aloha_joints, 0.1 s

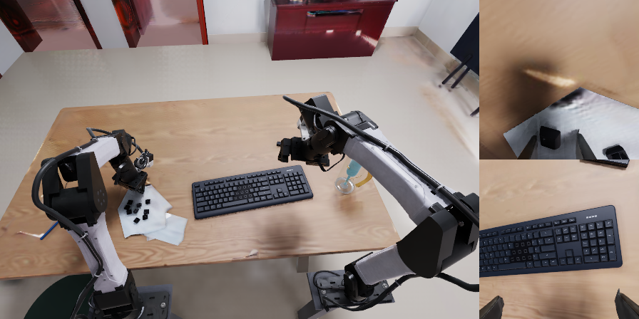R joints 20 84 81 -61 -3 26, 322 -180 214, 40 21 -89, -3 -97 -24, 91. L joints 7 119 85 -57 1 33, 377 355 20, -2 0 -100, -43 -90 1, 29. Camera -122 11 798, 61 -4 -79, -7 -100 -1
[0.114, 2.080, 1.482, -1.001, 0.012, 0.570, 0.32, 0.352, 1.464, 1.421, -1.072, -0.047, 0.447, 0.99]

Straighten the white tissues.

[0.114, 2.040, 1.549, -1.111, 0.012, 0.572, 0.33, 0.352, 1.464, 1.421, -1.072, -0.047, 0.447, 1.00]
